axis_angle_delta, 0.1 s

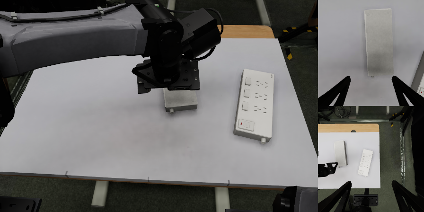R 273 -357 311, 48 -1 -88, 0 -100 1, 92. L 307 -72 94, 39 0 -92, 8 -100 4, 92. Camera -76 -89 552, 57 6 -82, 6 -100 -4

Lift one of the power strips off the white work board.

left position: 0.7 -3.3 -2.5; rotation: -0.02 -0.48 0.88 3.3
